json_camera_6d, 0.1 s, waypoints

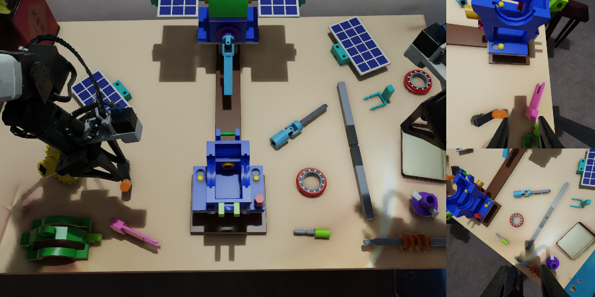R 275 -40 619, -37 11 92, 80 -46 38, 36. L -178 32 740, 60 52 61, -2 77 -63, 32. Camera 856, -1 -41 -91
{"right": {"position": [0.275, -0.040, 0.619], "rotation": [-0.465, -0.881, -0.087, 0.803, -0.461, 0.376], "gripper": 0.036}, "left": {"position": [-0.178, 0.032, 0.740], "rotation": [0.797, -0.370, -0.478, -0.022, 0.773, -0.634], "gripper": 0.032}}

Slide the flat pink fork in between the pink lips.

{"right": {"position": [0.274, -0.039, 0.619], "rotation": [-0.469, -0.878, -0.091, 0.804, -0.467, 0.368], "gripper": 0.036}, "left": {"position": [-0.201, 0.052, 0.760], "rotation": [0.831, -0.175, -0.528, -0.161, 0.833, -0.529], "gripper": 0.031}}
